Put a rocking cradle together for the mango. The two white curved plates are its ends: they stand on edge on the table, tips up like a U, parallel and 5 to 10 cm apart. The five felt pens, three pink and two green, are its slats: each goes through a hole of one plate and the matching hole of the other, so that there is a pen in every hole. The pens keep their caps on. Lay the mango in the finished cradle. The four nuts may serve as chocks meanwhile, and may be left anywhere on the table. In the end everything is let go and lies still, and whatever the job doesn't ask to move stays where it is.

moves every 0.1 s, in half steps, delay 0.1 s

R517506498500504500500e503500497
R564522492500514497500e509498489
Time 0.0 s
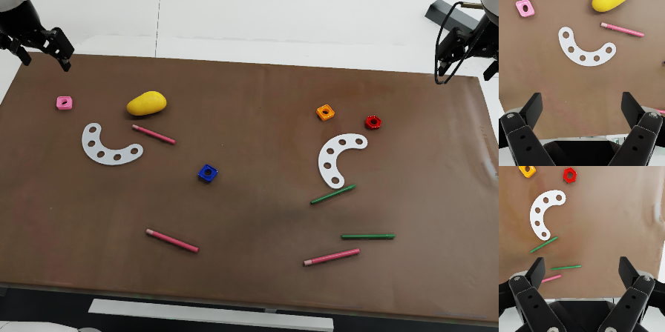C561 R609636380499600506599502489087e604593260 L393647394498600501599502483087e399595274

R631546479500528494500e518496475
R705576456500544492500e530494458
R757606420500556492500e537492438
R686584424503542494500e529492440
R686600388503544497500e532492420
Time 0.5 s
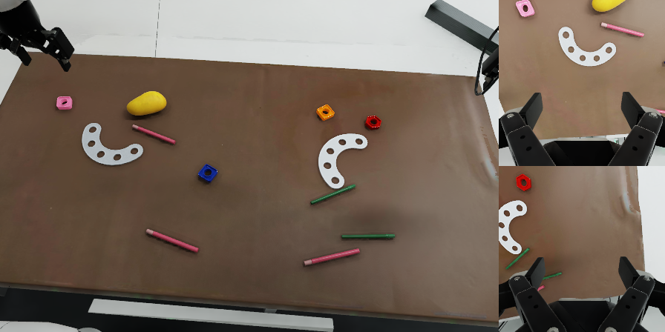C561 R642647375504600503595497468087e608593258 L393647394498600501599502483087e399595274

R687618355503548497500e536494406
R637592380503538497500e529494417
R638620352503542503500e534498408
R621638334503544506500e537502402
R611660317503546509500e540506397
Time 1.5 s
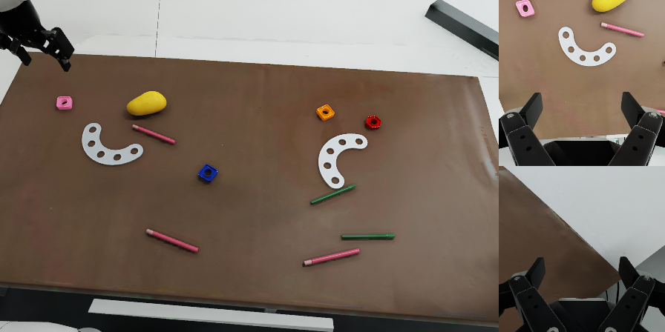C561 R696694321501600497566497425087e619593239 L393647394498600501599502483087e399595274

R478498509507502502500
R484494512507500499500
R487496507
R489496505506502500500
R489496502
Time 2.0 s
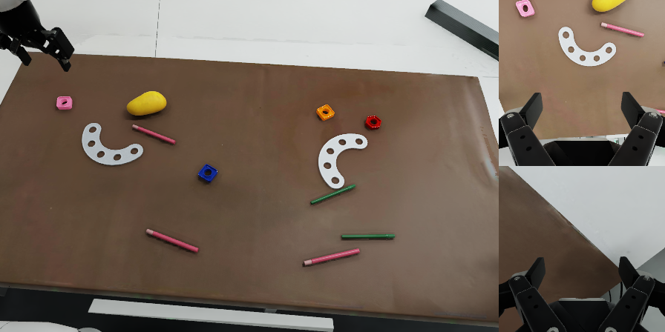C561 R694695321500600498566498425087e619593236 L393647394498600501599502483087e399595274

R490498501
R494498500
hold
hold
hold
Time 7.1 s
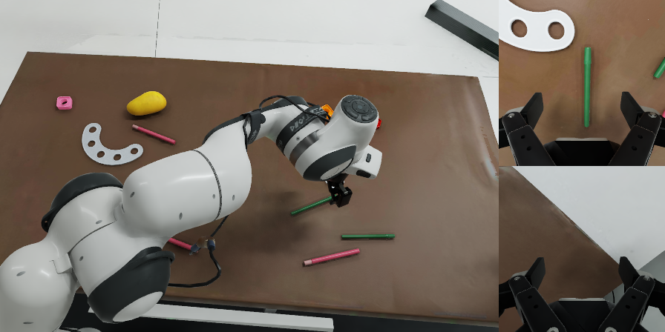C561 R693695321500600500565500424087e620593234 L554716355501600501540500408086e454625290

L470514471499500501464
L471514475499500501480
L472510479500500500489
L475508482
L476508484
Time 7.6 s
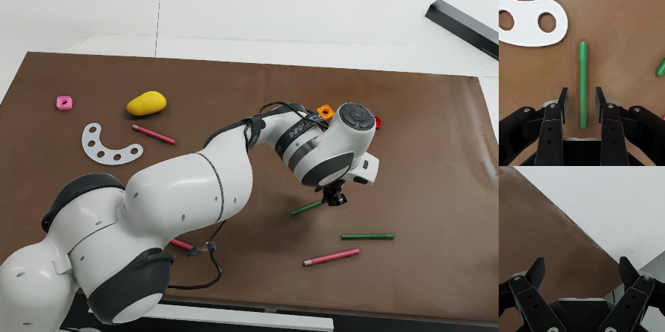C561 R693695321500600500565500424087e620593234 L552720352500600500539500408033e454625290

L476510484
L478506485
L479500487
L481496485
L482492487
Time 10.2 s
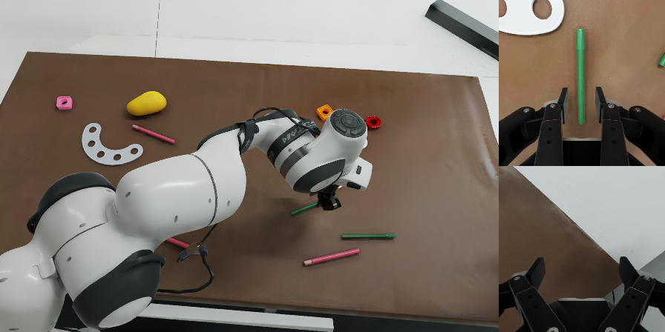C561 R693695321500600500565500424087e620593234 L549721350501600500539500408034e451621288

L501504501
hold
hold
hold
hold
hold
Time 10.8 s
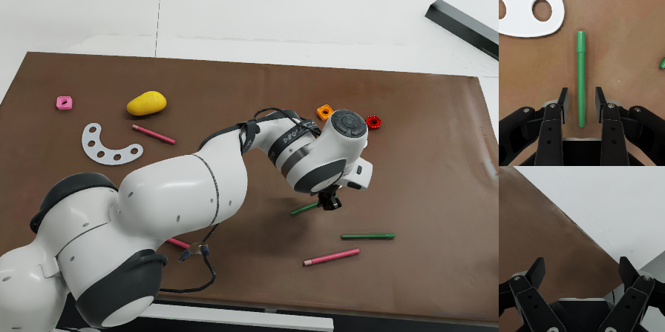C561 R693695321500600500565500424087e620593234 L550722351501600500539500408034e452622289

hold
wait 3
L499514499
L499528499
L499538499500498503500
L500542500
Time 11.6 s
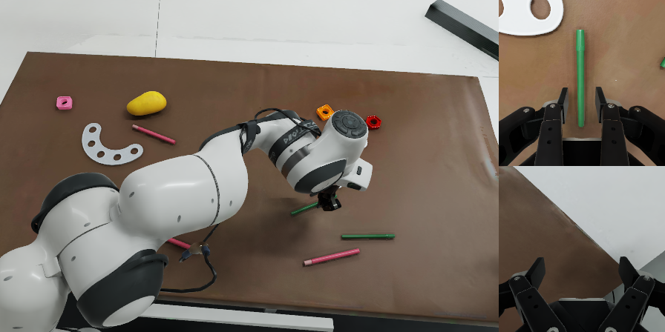C561 R693695321500600500565500424087e620593234 L549723350500600499539500408034e452622289

L501536501
L504528504
L507520504
L507514504
L505512506
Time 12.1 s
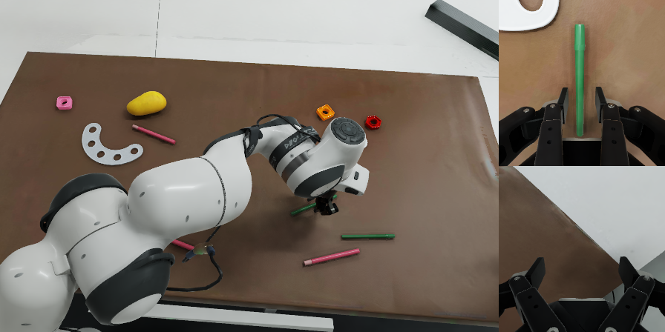C561 R693695321500600500565500424087e620593234 L549729350498600498540499408034e454624290

L505510506
L505510506
L505510506
L504512504
L504512504
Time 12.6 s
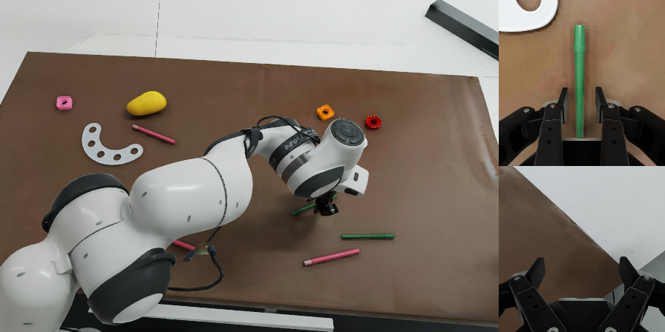C561 R693695321500600500565500424087e620593234 L549730350498600498540499408034e454625290

L504512504
L504512504
L504510504
L504510504
L504510504
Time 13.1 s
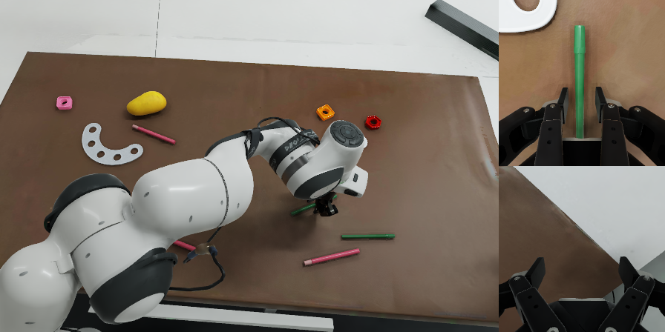C561 R693695321500600500565500424087e620593234 L549732350498600498540499408034e454625290

L504510504
L504510504
L504510504
L504510504
L501510501
L499510501
L497510500
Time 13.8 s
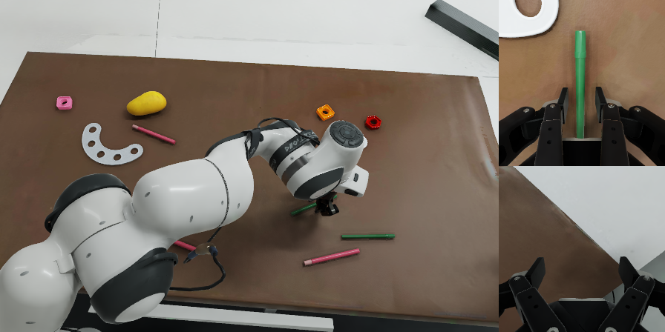C561 R693695321500600500565500424087e620593234 L550732350499600499540499409034e454626290

L496508498
L494508497
L493508498
L493508498
L493508498
L493508498
L493506498
L493502498
L493500498
L492496500
L492496500
L492496500
L492496500
L492496500
L492496500
L492496500
L492496500
L492496500
L492496500
L492496500
L492496500
L492496500
L492496500
L492496500
L492496500
L492496500
L492496500
L492496500
L492496500
L492496500
L492496500
L492496500
L494496500
L496496498
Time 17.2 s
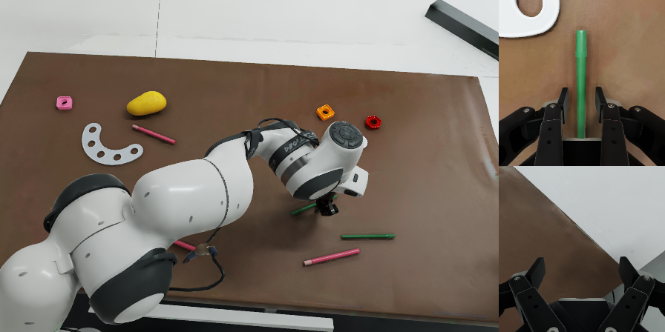C561 R693695321500600500565500424087e620593234 L549732351499600500540500408034e454625290

L499496499500500500466
L501496499500500500466
L501498499499500499468
L503498500499500499485
L504498502499500499492
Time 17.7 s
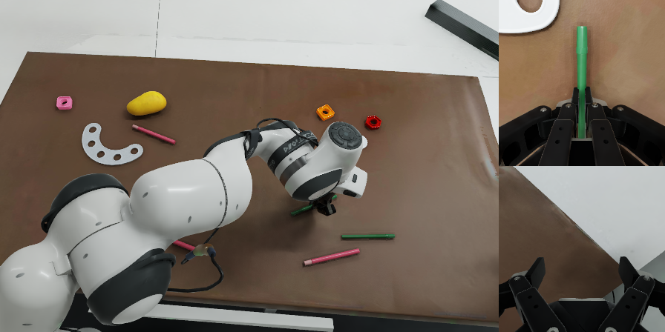C561 R693695321500600500565500424087e620593234 L549731350499600500540500408009e454625290

L504498502499500499492
L504498502499500499492
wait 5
L504498502
L504498499
L506498497
L506498497
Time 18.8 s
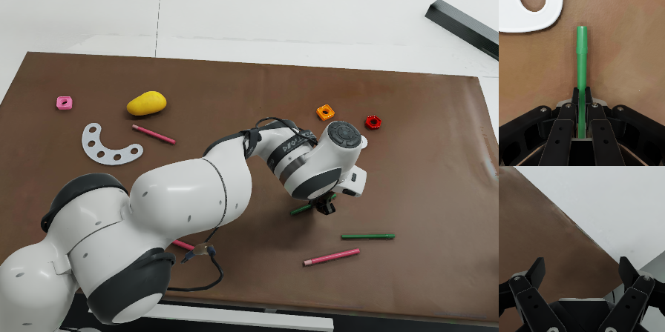C561 R693695321500600500565500424087e620593234 L548731351499600500540500408009e454625290

L506498497
L506498497
L506498497
L506498497
L504498499
L504500499
L503500500
hold
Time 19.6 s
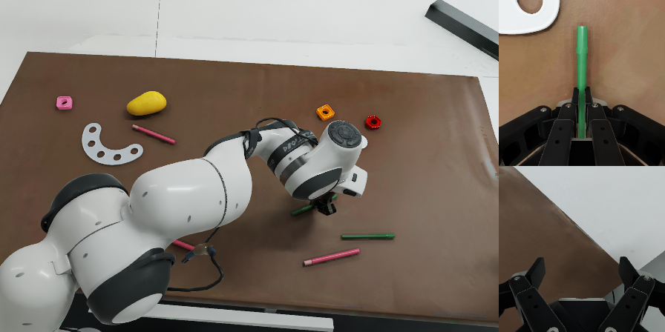C561 R693695321500600500565500424087e620593234 L549731350500600500540500408009e454624290

hold
L498480504
L497460506
L475452523
L453450541
L439454549
L427464557
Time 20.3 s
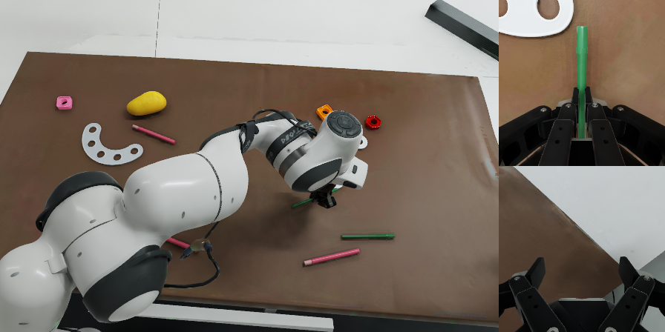C561 R693695321500600500565500424087e620593234 L548725354501600500540500408009e452623291

L422474557
L419480557
L434488535
L432488533
L428486535
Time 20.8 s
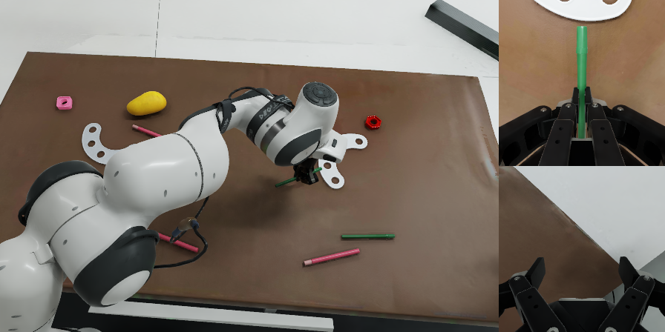C561 R693695321500600500565500424087e620593234 L537721368501600500540499408009e447621294

L421484544
L431486532
L428486535
L427486536
L421484544
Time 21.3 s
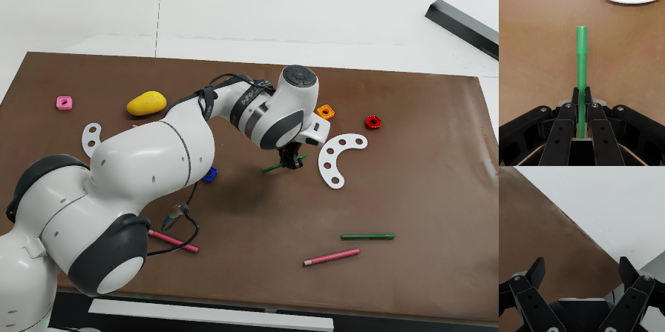C561 R693695321500600500565500424087e620593234 L527719377501600500540499408009e444620297

L434486532
L432488533
L431488537
L425488546
L438490533
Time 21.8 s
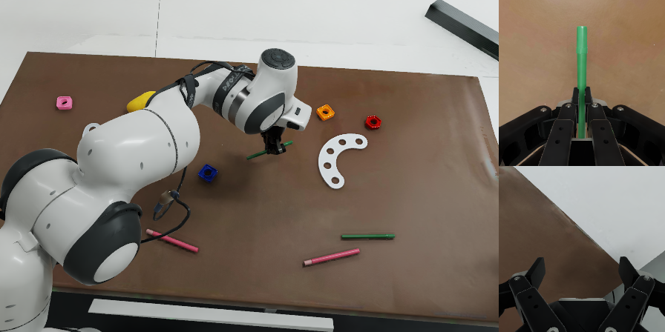C561 R693695321500600500565500424087e620593234 L516717387501600500540500408009e440619299

L437492538
L436494543
L430494552
L445494541
L445498546
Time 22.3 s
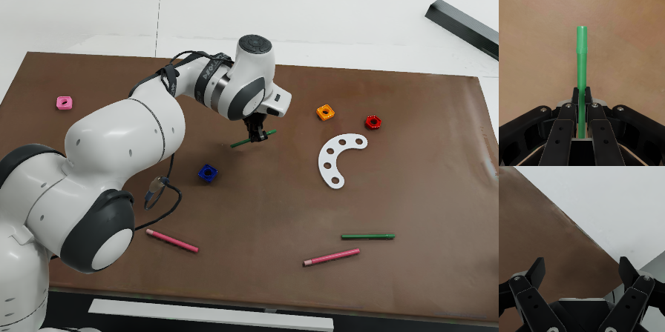C561 R693695321500600500565500424087e620593234 L505717397501600500540500408009e437619302

L445504552
L439510560
L452512551
L450516555
L450518561
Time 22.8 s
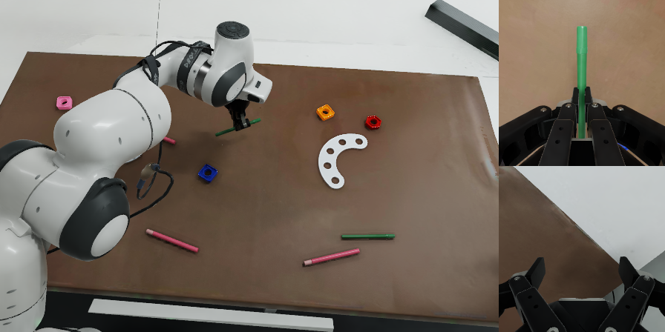C561 R693695321500600500565500424087e620593234 L494716406501600500540499408009e433620306

L443520568
L456518555
L453518558
L450518561
L443518568
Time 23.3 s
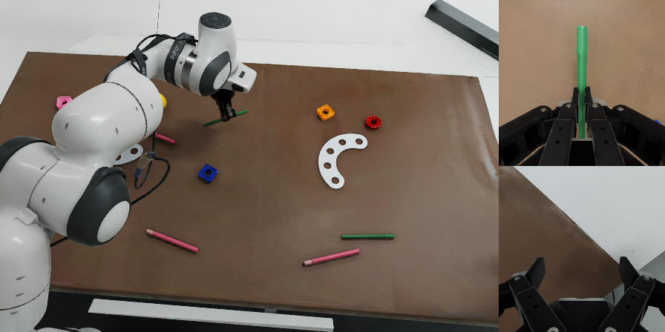C561 R693695321500600500565500424087e620593234 L484718415501600500540499408009e431624311

L454516557
L451520559
L453522561
L451522562
L457522557
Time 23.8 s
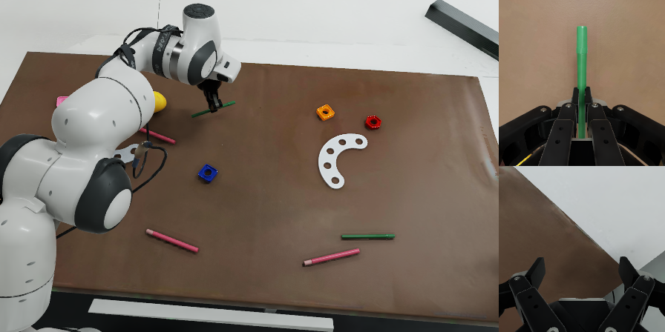C561 R693695321500600500565500424087e620593234 L474720425501600499540499408009e429630316

L466530546
L478536535
L485536525
L489534521
L491528520
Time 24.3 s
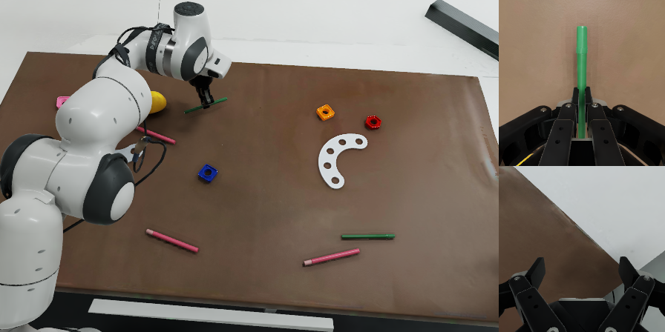C561 R693695321500600500565500424087e620593234 L468725431501600499540499408009e427636321

L492524518
L492522515
L494522514
L495520513
L498520513
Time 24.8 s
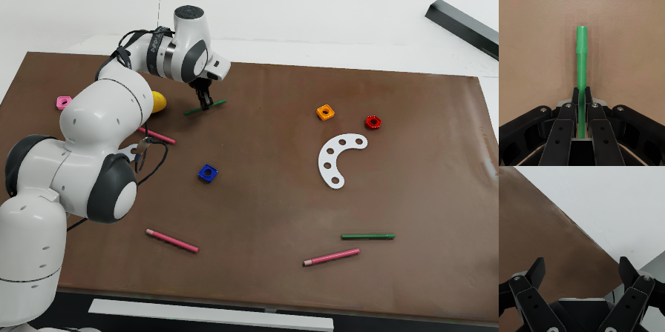C561 R693695321500600500565500424087e620593234 L467728432501600498540498408009e427638322

L498518513
L498516513
L498514513
L498512513
L498510513
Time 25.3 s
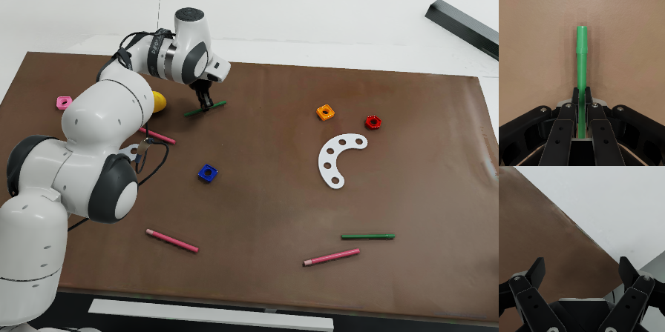C561 R693695321500600500565500424087e620593234 L467730432500600498540498408009e428639323

L498510513
L497508511
L498506507
L501502504
hold
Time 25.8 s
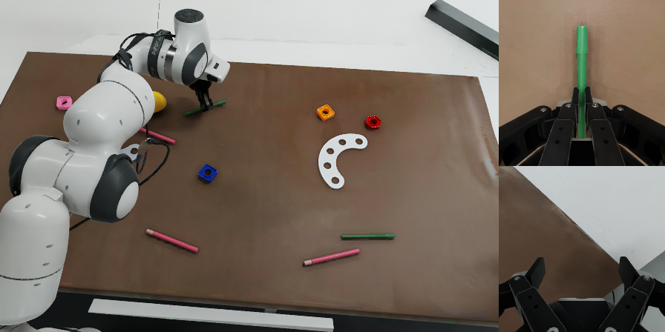C561 R693695321500600500565500424087e620593234 L467731434500600499540499408009e428640323

hold
hold
hold
hold
hold
